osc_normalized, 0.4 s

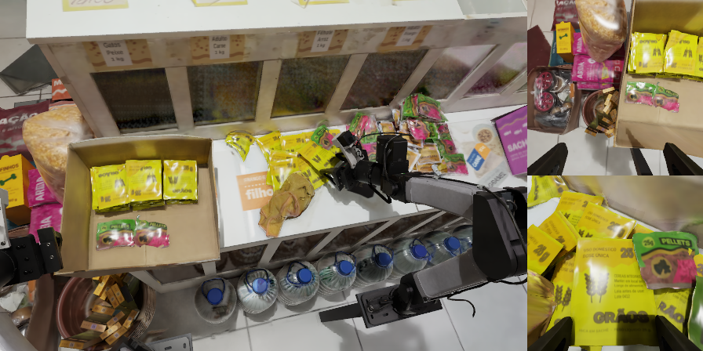R 385 -234 56, 63 44 -64, 56 -83 -2, 75. L 221 430 257, 56 2 -83, 5 -100 1, 90. Camera 19 134 815, 42 -19 -89, -21 -97 11

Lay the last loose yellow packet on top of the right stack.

[0.005, 0.000, 0.041, -0.003, -0.021, 0.003, -0.52, 0.000, 0.000, 0.000, 0.000, 0.000, 0.000, -0.97]
